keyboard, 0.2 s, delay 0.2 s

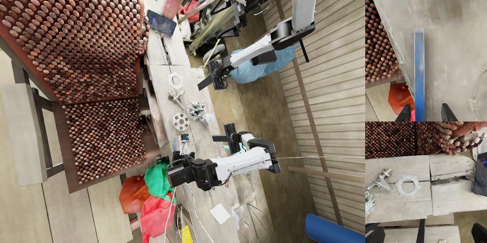R 278 282 428, -47 87 -13, -25 1 97, 95. L 245 567 -71, 4 98 21, 100 -4 1, 35. Camera 589, 43 89 15, 90 -43 0

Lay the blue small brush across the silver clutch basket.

L> f5 x1
